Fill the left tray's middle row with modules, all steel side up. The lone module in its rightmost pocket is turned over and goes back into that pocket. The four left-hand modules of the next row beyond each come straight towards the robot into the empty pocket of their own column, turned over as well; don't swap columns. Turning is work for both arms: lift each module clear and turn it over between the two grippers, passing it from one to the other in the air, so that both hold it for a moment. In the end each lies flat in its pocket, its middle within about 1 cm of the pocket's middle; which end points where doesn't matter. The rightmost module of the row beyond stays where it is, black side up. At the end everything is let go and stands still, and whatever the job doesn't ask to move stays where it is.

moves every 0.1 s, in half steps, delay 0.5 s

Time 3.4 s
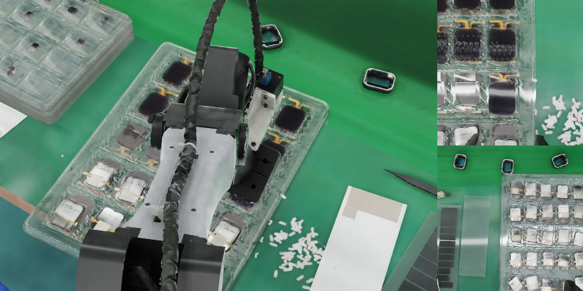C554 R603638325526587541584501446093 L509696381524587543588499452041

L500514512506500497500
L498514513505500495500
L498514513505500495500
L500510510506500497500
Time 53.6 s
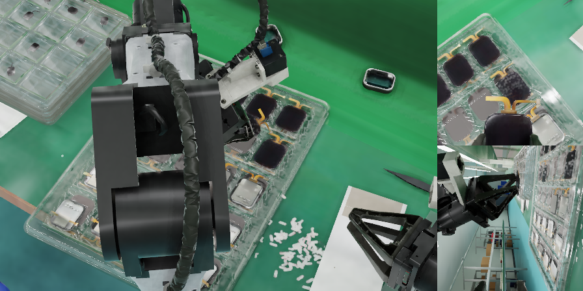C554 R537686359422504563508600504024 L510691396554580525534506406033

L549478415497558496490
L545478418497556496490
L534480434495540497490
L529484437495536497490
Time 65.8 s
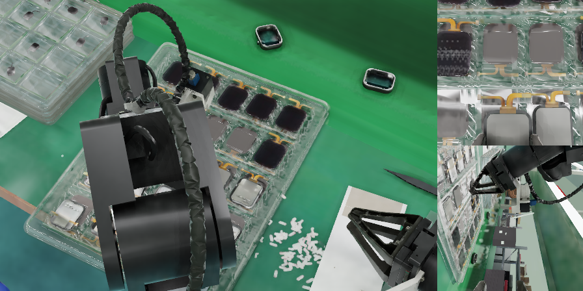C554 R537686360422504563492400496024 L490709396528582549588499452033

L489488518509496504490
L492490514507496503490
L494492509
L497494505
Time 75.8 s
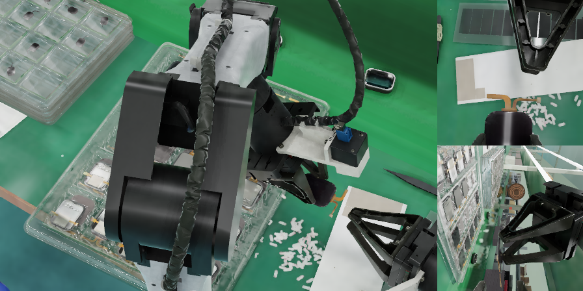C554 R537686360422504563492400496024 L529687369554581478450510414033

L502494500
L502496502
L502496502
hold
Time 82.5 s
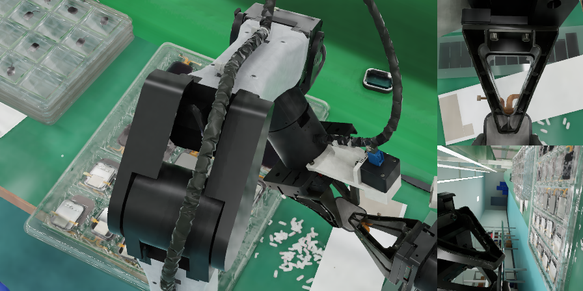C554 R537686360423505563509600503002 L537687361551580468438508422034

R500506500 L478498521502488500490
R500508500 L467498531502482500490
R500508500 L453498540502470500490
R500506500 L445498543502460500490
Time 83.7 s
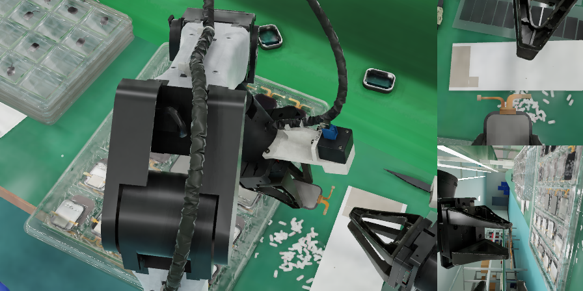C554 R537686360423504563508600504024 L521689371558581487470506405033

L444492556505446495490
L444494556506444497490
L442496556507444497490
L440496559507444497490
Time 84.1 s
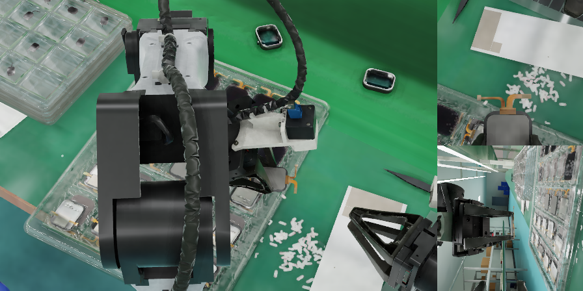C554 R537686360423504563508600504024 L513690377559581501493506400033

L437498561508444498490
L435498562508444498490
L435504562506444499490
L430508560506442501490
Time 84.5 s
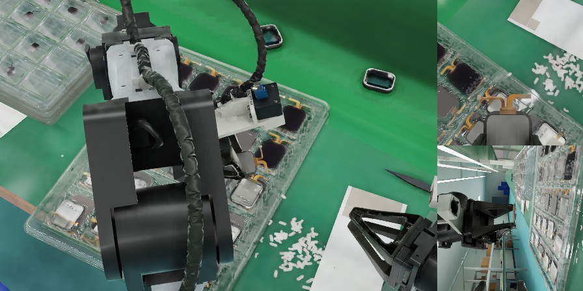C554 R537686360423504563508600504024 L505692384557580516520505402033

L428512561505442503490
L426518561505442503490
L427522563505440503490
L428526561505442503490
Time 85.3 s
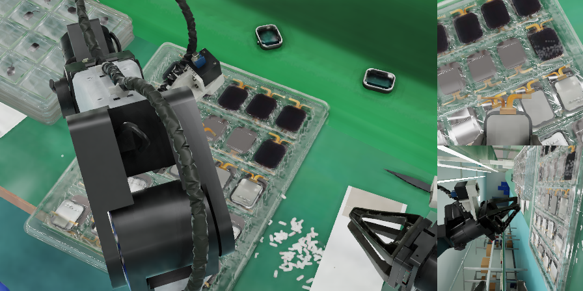C554 R537686360423504563508600504024 L488697397543580542567503426033

L464518534507468505490
L468506535509476506490
L475502529509484504490
L480502522505490505490
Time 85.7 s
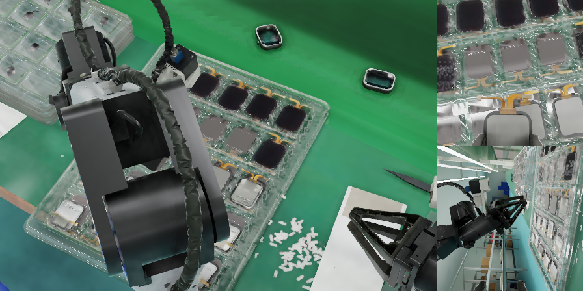C554 R537686360423504563508600504024 L483702401534581549580502441033

L483508518503494504490
L486510513501494504490
L486510513
L487502515505496503490
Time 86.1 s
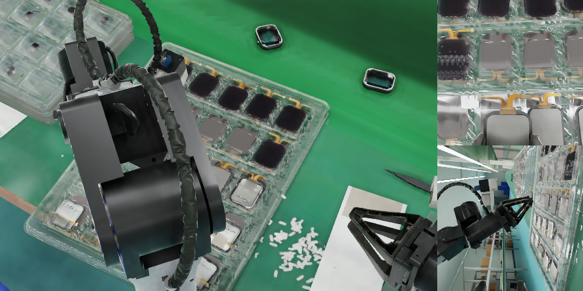C554 R537686360423504563508600504024 L480705402528581552587502450033

L487498517505496505490
L487494517505496505490
L487492517507498505490
L485492517507496505490
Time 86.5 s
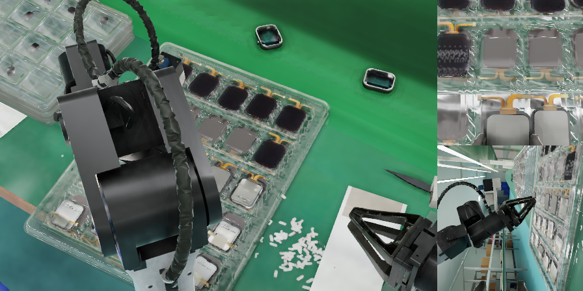C554 R537686360423504563508600504024 L480708402528582550587500451033

L487492517507498505490
L489492516507498505490
L491494514505498503490
L494494511
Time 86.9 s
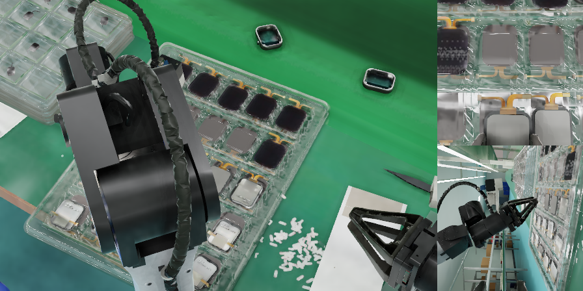C554 R537686360423504563508600504024 L480709402528582549588499452033

L495494507
L497494507
L497494505
L499496504
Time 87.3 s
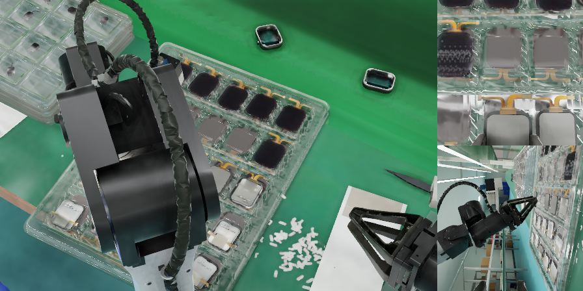C554 R537686360423504563508600504024 L479708403526582551588502452033

hold
hold
hold
hold
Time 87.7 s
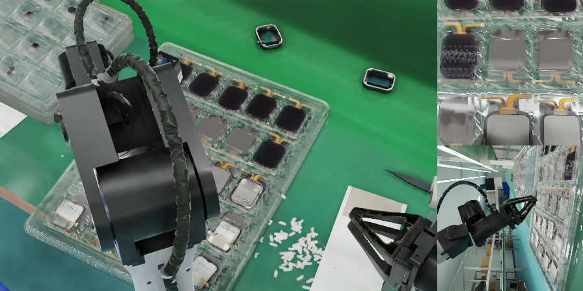C554 R537686360423504563508600504024 L479708404526582552588502452033

L499512496496500499490
L499524494491500498490
L500530492489500496490
L502530489489500496490
L500522490493500497490
L500514492
L501508494498500498514
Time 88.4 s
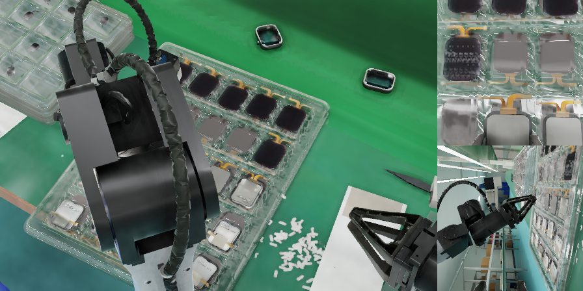C554 R537686360423504563508600504024 L479709404526582551588502453033

L499504494498500498508
L499500496500500500505
L500496498
L496476503507500503500
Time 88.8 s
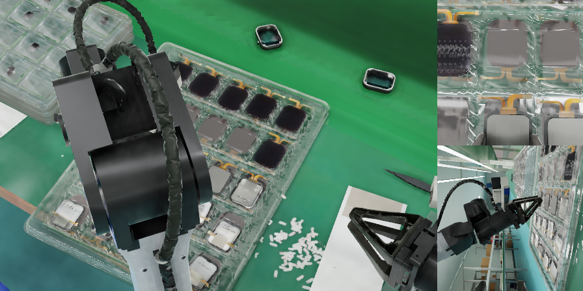C554 R537686360423504563508600504024 L479713403527583548588499453033

L495458507513500506500
L496442531511500504500
L498434553509500502500
L498454572
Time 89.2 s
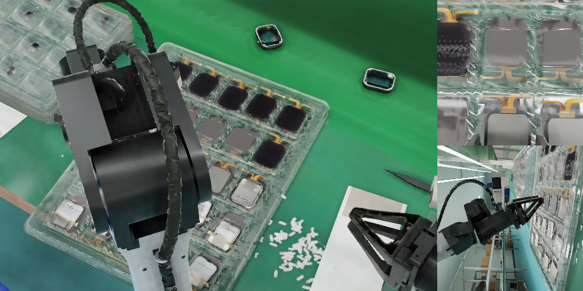C554 R537686360423504563508600504024 L479713403527583548588499453041

L502486565
L507518546487500496500
L506526529485498495500
L505514515489498498500
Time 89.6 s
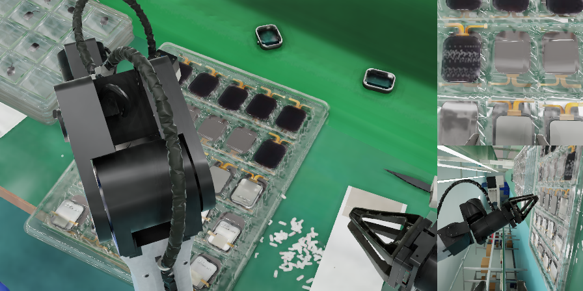C554 R537686360423504563508600504024 L477703411525580555588505453041

L504514509493500497506
L505522505494500499506
L503528507493500497500
L505526507494500499500
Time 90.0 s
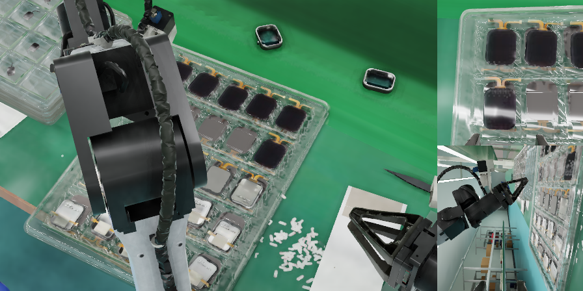C554 R537686360423504563508600504024 L477703420525581554588504453041

L504518509
L503514514
L503514514
L500514512
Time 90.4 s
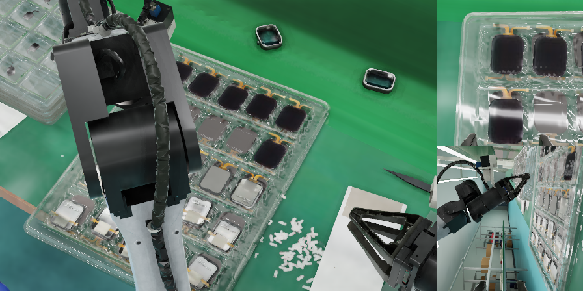C554 R537686360423504563508600504024 L476705422526582552588502453047

L502512508
L503506506
L503502504
L505502503
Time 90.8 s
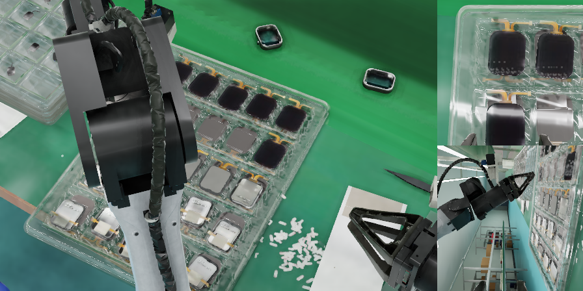C554 R537686360423504563508600504024 L476708424526582551589501454047

L504502501
L504502501
L502502502
hold
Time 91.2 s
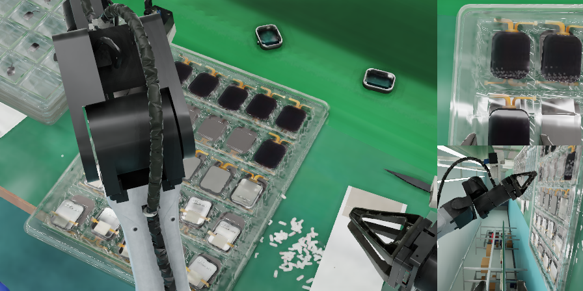C554 R537686360423504563508600504024 L476709425526582551589501454047

hold
L502512498496500499500
L503522493493500497500
L503526493491500498500
L502526491491500498500
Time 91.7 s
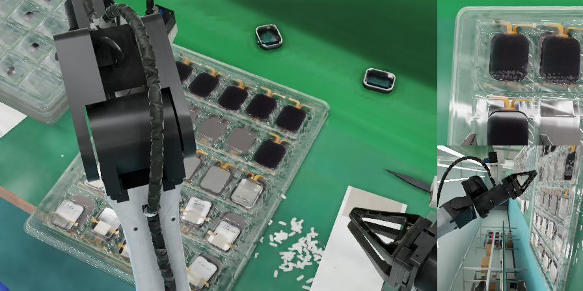C554 R537686360423504563508600504024 L477709425526582551588501453047

L502518491493500497500
L503514493
L502512491
L502514491
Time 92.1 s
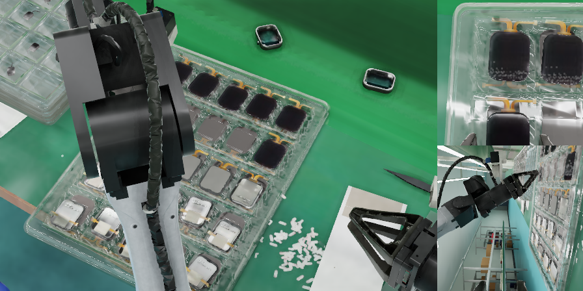C554 R537686360423504563508600504024 L477712425526583549588500453047

L504514491495500497478
L504516489493500497478
L504512489493500497487
L504510489493502497492
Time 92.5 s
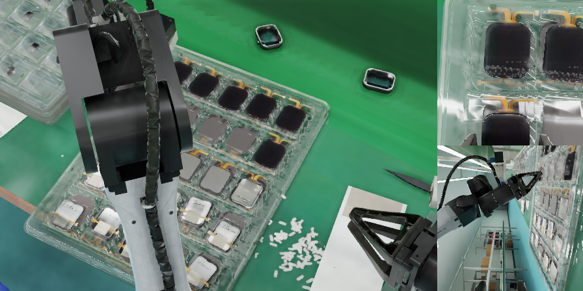C554 R537686360423504563508600504024 L477713425526584548588499453047

L502494491498502498492
L503478495502502500492
L502460498506502501490
L500442502513502502490
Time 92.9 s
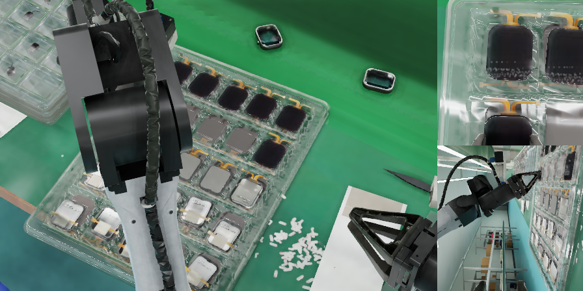C554 R537686360423504563508600504024 L477713425526583549589500454033

L512420489513518502490
L526404475511534502490
L544410453508550500490
L559424438506558499490
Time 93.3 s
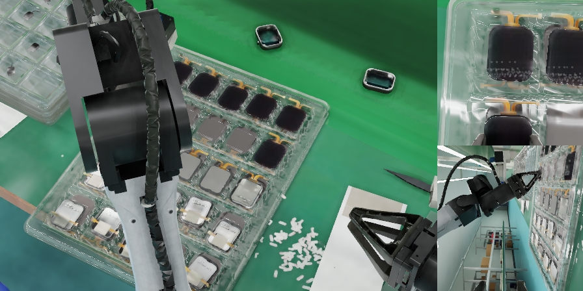C554 R537686360423504563508600504024 L476713425526583549589500454033

L552452441502546498490
L556462434500546498490
L564464429502550498490
L555466438501542496490
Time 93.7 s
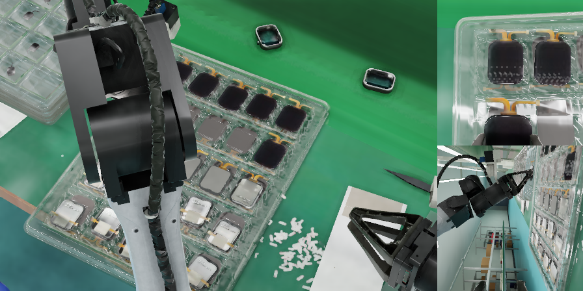C554 R537686360423504563508600504024 L478703425529581550583504445033

L560466431503546495490
L564472420499550496490
L556478430499542494490
L562478423499546494490
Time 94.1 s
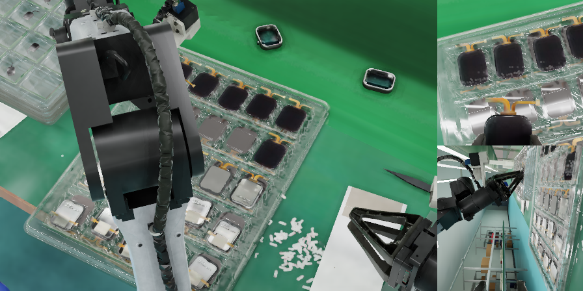C554 R537686360423504563508600504024 L485698418538582543570505429033

L565478414499550494490
L556482424497540494490
L562480419499544494490
L565480414498548492490
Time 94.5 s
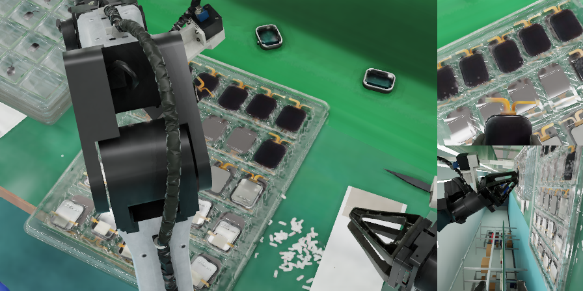C554 R537686360423504563508600504024 L492693411546581536554507416033

L555484424497540493490
L557482418497544493490
L560482411497546493490
L552484421497538493490
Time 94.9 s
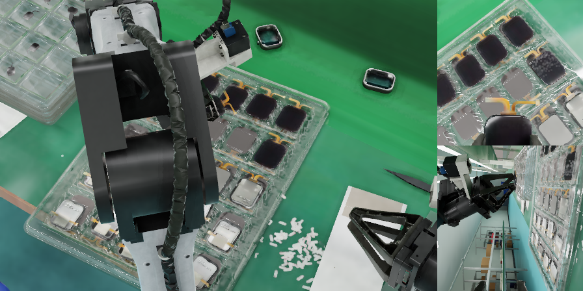C554 R537686360423504563508600504024 L498691404551581528537508407033

L557482416497542493490
L558482411497546493490
L550486421495538493490
L553484414493542493490
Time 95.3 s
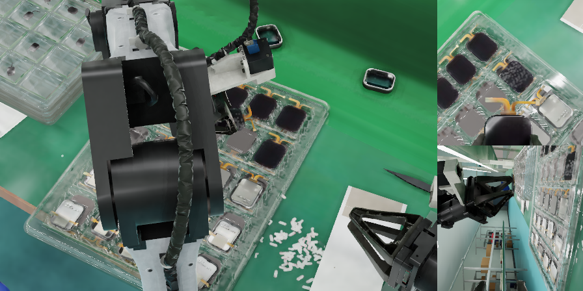C554 R537686360423504563508600504024 L506690397555582517517509402033

L552484410493542493490
L544486420493536493490
L543486418493536493490
L536486424493532493490
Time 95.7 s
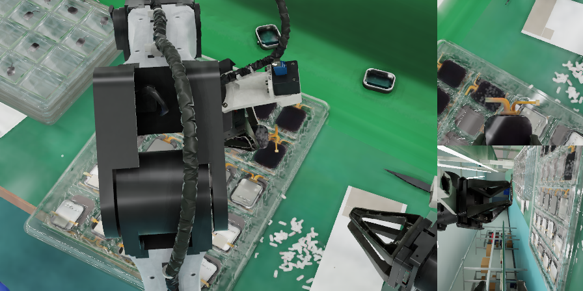C554 R537686360423504563508600504024 L514689389557582506496510401033

L534488424493530493490
L531488429493528495490
L524488434491524496490
L519490441491522496490
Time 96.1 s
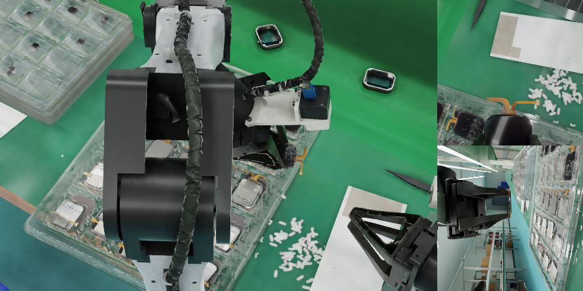C554 R537686360423504563508600504024 L520688382557582496478511403033

L514492444491520496490
L510492447491520496490
L510492449491518498490
L510492449489518498490
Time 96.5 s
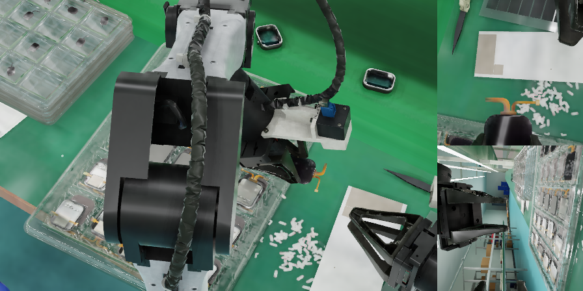C554 R537686360423504563508600504024 L525687376556582489464512407033

L509492453489516498490
L502492459489512498490
L499492465489508498490
L498492468489506498490
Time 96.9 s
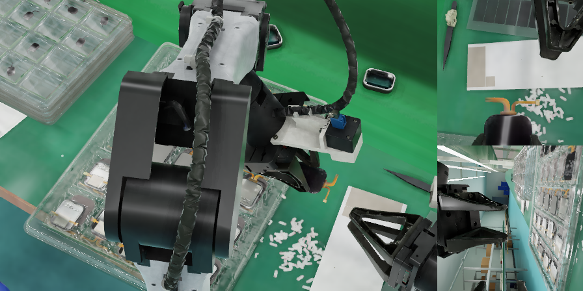C554 R537686360423504563508600504024 L528687373555582484456512411033

L498492470489504498490
L498492470489504498490
L499492472489502498490
L499492474491502498490
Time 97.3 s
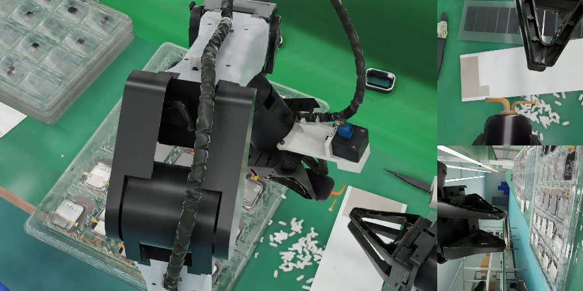C554 R537686360423504563508600504024 L529687371555581481451512413033

L500494480494502499490
L501494485
L500494492
L501496496
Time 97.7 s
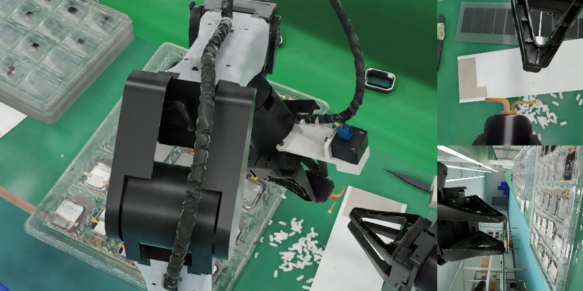C554 R537686360423504563508600504024 L529687369554581479450510414033

hold
hold
hold
hold
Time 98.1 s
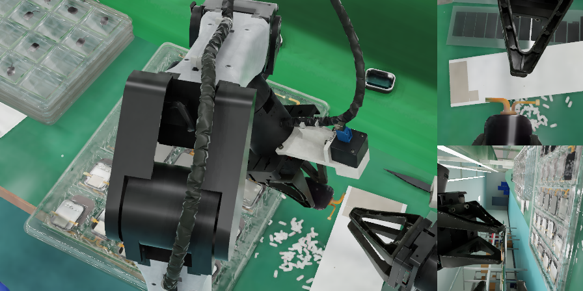C554 R537686360423504563508600504024 L529686367554581476449508414033

hold
hold
hold
L511500494502506500490
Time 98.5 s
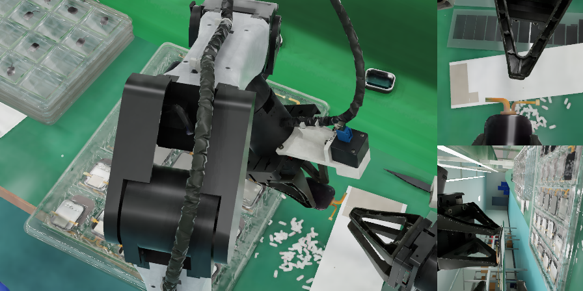C554 R537686360423504563508600504024 L529686367554580476450508414033

L524500485502512500490
L536500475502518500490
L541500470502522500490
L535500473502520500490
L528500478502516500490
R500500500500500500476 L516500489502508500490
R500500500500500500476 L509500496
R500500500500500500492 L503500504
